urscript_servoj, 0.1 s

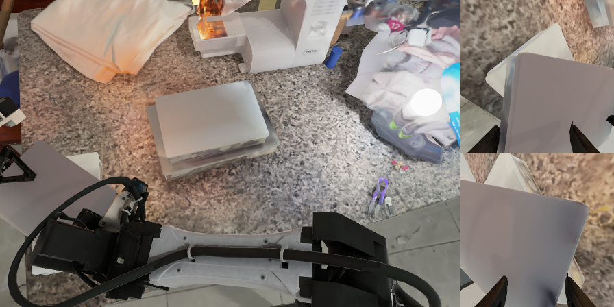R joints 70 121 93 -29 21 100, 235 167 93, 50 37 -79, -43 -69 -59, 55. L joints 10 120 101 -83 30 46, 367 293 109, -9 -52 -85, -50 -71 49, 66. Camera 56 7 703, 43 -18 -89, -21 -97 9
servoj([1.2222, 2.1111, 1.6188, -0.5075, 0.3612, 1.7511]) # right
rq_move(102) # right
servoj([0.1832, 2.1024, 1.7631, -1.4531, 0.5323, 0.7989]) # left
rq_move(72) # left

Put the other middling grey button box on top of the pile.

servoj([1.2266, 2.0565, 1.6239, -0.4874, 0.3539, 1.7402]) # right
rq_move(103) # right
servoj([0.1577, 2.0949, 1.7858, -1.4862, 0.6276, 0.8221]) # left
rq_move(75) # left
